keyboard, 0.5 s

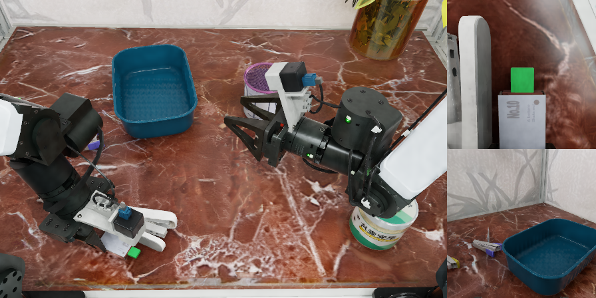R 35 411 426, -87 1 50, 50 1 87, 50. L -175 550 280, 32 94 -13, -41 1 -91, 30. Camera 571, 2 76 65, 100 -2 0

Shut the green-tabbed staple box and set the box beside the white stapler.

R> x1 L> a1 x2
